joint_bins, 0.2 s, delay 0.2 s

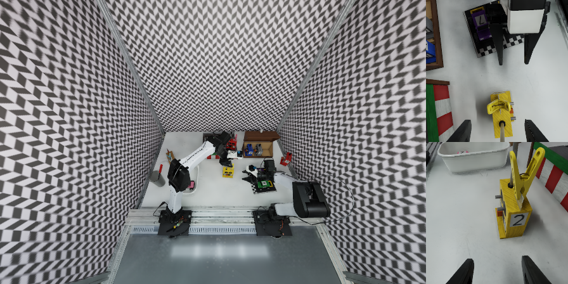R joints 1 81 29 -12 -62 -62, 240 -152 88, 19 88 -43, 98 -21 0, 45. L joints -42 114 109 -64 29 56, 289 -56 191, -10 -57 -81, -98 22 -3, 52. Camera -112 59 896, 63 1 -77, 0 -100 -1

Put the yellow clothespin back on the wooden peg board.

128 129 128 126 127 125 107 127 129 130 127 127 128 125
